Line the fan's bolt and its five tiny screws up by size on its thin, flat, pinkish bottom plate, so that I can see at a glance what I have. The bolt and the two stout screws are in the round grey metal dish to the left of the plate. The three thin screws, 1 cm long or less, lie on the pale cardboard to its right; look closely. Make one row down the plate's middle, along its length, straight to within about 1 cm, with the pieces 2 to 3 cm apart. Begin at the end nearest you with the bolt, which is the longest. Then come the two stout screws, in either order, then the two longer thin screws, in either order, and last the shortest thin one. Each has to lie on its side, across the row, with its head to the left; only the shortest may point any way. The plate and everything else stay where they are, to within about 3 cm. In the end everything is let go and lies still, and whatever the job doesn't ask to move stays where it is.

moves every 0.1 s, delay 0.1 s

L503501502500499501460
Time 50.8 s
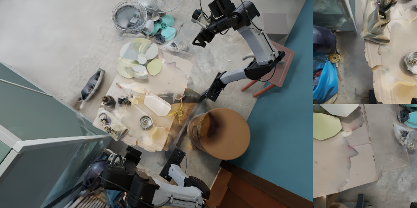C580 R555666370460589524555502584092 L461664218460589523553501585093

L506503505501499502460
L511512513501492501460
L516518518501484501467
L518527522501470497479
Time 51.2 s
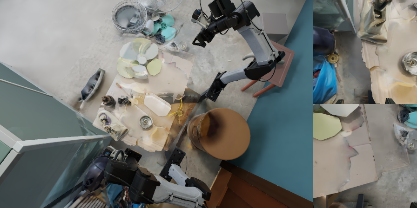C580 R555666370460589524555502584092 L463668222461589523553501585035

L515533521502458494494
L511537522503450491500
L507539523505445490500
L506542525506444489500
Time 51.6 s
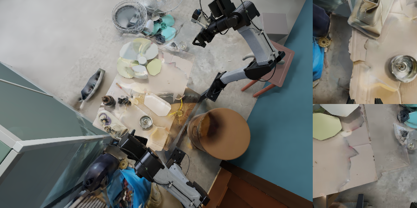C580 R555666370460589524555502584092 L470679232464593511526499597021

L507542527508445489500
L508541530511446489500
L509542532512447489500
L511545534514448487500
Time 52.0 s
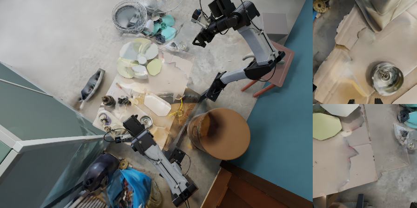C580 R555666370460589524555502584092 L472693243473596500476493597021

L513548536515449485500
L514549534515452484500
L515549532514455483500
L514546525511463485500
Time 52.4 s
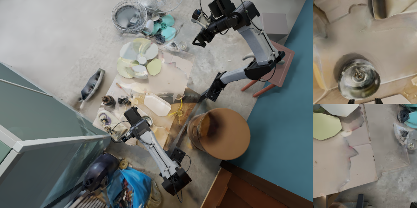C580 R555666370460589524555502584092 L474709254484599504434486573021

L513543519508471488500
L511535511505481491500
L509530506502488493500
L507521502501493495500
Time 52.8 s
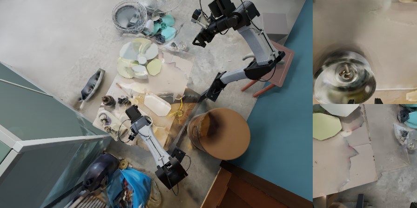C580 R555666370460589524555502584092 L475722260490599510415487552021

L506516501500496496500
L506510501500498497500
L505507501
L505505501
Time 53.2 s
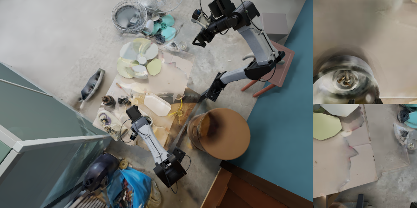C580 R555666370460589524555502584092 L475725260491599510413487548021

L505505501
L505505501
L505505501
L505505501
L505505501
L505504500
L503502500
hold
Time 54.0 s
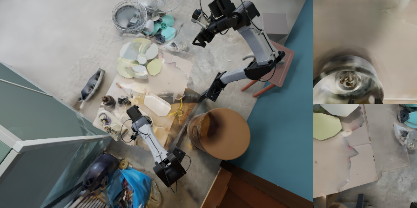C580 R555666370460589524555502584092 L477726260493599509413489548021

hold
hold
L500500499497501501494
L500500499495501503494
L498499498490503506500
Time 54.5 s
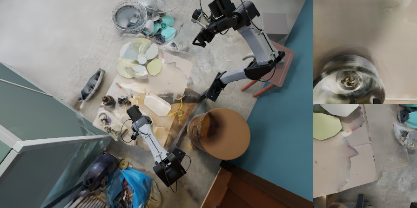C580 R555666370460589524555502584092 L477727261493599509413490548017

L495497495485505510500
L490494496483506513500
L486491498483506516500
L484490499486504515500
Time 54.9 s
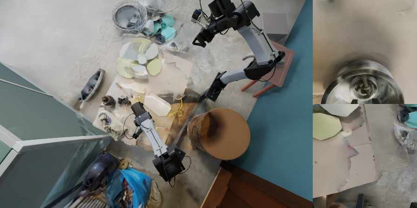C580 R555666370460589524555502584092 L480729258490599493417496555016

L484490499489503514500
L485489500494502511500
L487489501498501508500
L488490503499500506500
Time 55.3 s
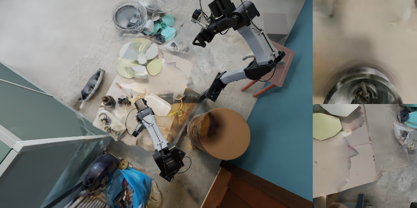C580 R555666370460589524555502584092 L479729257482597483419496559016

L490490503500500505500
L490490504500500505500
L491491503500500505500
L491491503500500505500
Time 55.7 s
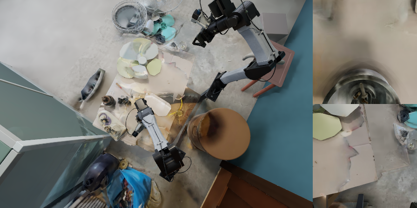C580 R555666370460589524555502584092 L478729257481597482419495559016

L491491503500500505500
L491491503500500505500
L491491504500500504500
L492491504500500504500
L492491504501500504500
L492492503501501504500
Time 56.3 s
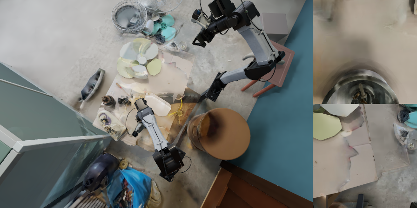C580 R555666370460589524555502584092 L478728257481596482419495559016

L492492503500501504500
L492492503500501504500
L492492503500501504500
L492492503500501504500
L492492503500501504500
L492492503500501504500
L492492503500501504500
L493493503500501504500
L495495502
L497497501
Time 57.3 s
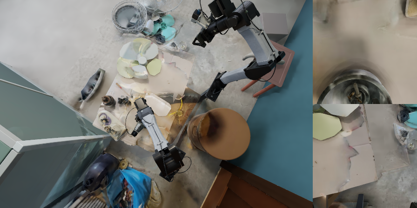C580 R555666370460589524555502584092 L477727258478596482419492559016

L498497501
L499497501
L499498501
L499498501
L500503498498501499500
L500507495495501498500
L501512494494501497500
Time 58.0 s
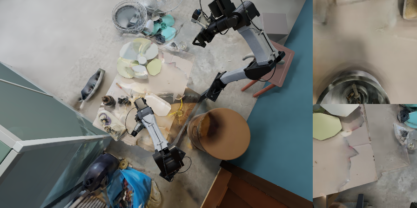C580 R555666370460589524555502584092 L476727257477596481420493559016

L501514495494501497500
L501513496495501497500
L501514496495501497500
L501514496495501497500
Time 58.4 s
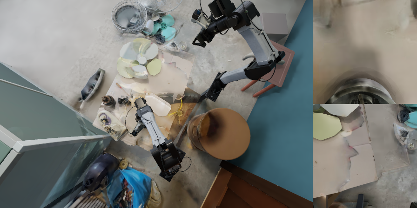C580 R555666370460589524555502584092 L477732256480595475420499560016

L502514496495500496500
L502514496496500496500
L503515495496500496500
L503515495496500496500
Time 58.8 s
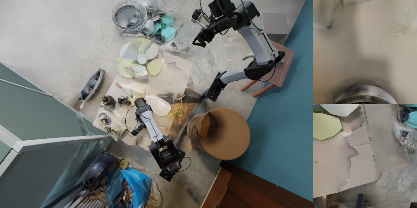C580 R555666370460589524555502584092 L478735255482594471420503560016

L503514495496501496500
L504514495497501496500
L504514495497500497500
L504514495497500497500
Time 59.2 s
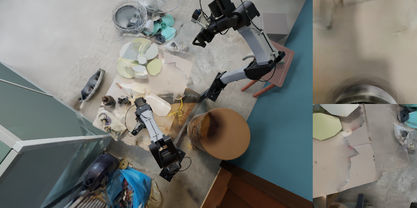C580 R555666370460589524555502584092 L478735255483594471420504560016

L504514494497500496500
L504514494497500496500
L504514494497500496500
L502498499502500499500
L499482504507500502500
L500484506508500502500
L501485508509500501500
L502490505507500500500
L503494502505500499500
L503494501505500498500
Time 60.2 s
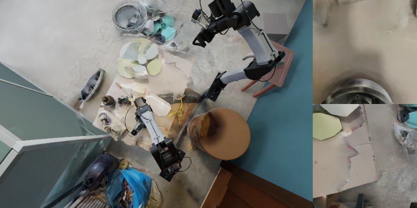C580 R555666370460589524555502584092 L477732257481595475420500560016

L503494501504500498500
L503494501504500498500
L503494501504500499500
L503494501504500499500
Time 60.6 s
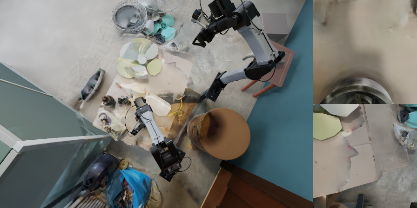C580 R555666370460589524555502584092 L477732257481595475420500560016

L503494501504500499500
L503494501504500499500
L503494500504500499500
L503495499503500499500
L503498498
L503501498
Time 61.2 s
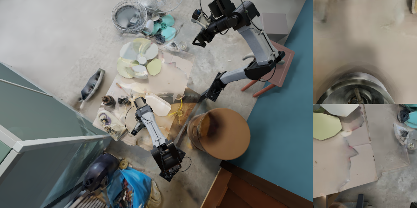C580 R555666370460589524555502584092 L477730258481596478420497560016

L503501497
L503501497
L502501497
L502501497
L502501497
L502501498
L502501498
L502501497
L502501498
L502501497
L502501497
L502501497
L503506496498500498500
L504512495496500497500
L504516494495500496500
L505521492493500495500
L506526491492500495500
L506527490491500494500
L505522491493500495500
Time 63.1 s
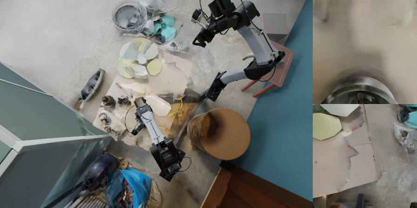C580 R555666370460589524555502584092 L478734257483595475420502560016

L504516493494500496500
L504515493495500496500
L504515494495500497500
L504515493495500496500
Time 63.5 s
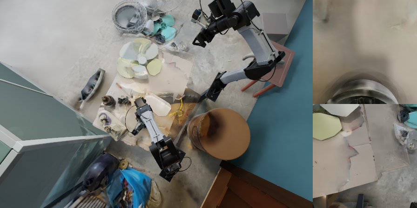C580 R555666370460589524555502584092 L478735257484595474420503560016

L504515493495500496500
L504515493495500497500
L504515493495500497500
L503515492494500497500
L502514491493500498500
L502514491493500498500
L502514491493500498500
L502514491493500498500
L502514491493500498500
L502514491493500498500
L502514491493500498494
L502514491493500498494
L502514491493500497500
L503514491494500497500
L503514491494500497500
